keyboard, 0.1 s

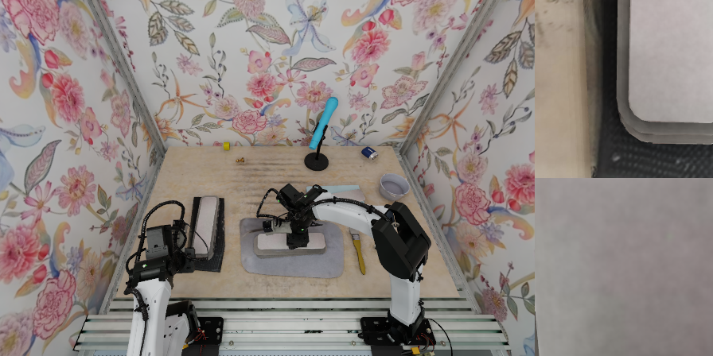R 79 818 396, -19 98 0, 0 0 100, 57. L -262 765 311, -2 87 49, 100 1 3, 38. Camera 863, 0 77 64, 100 1 0

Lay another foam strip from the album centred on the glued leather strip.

R> a1 f5 w1 x4 L> x1
